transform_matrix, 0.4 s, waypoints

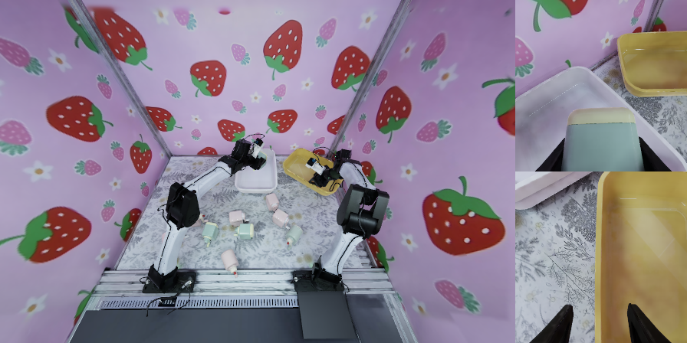R 451 -368 127, 42 37 -83, 75 -66 9, 50. L 543 -75 192, 63 -57 -53, -68 -73 -1, 56. Camera -53 -57 801, 64 0 -77, -1 -100 0
right matrix: 0.509 0.751 0.422 0.451 0.656 -0.655 0.374 -0.368 0.557 0.086 -0.826 0.127; gripper: 0.050
left matrix: 0.383 -0.679 0.627 0.543 -0.364 -0.734 -0.573 -0.075 0.849 -0.008 -0.528 0.192; gripper: 0.056

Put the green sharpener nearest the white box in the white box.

right matrix: 0.509 0.750 0.422 0.451 0.655 -0.656 0.375 -0.368 0.558 0.086 -0.825 0.127
left matrix: 0.369 -0.710 0.600 0.555 -0.374 -0.704 -0.604 -0.098 0.851 -0.001 -0.525 0.171; gripper: 0.015
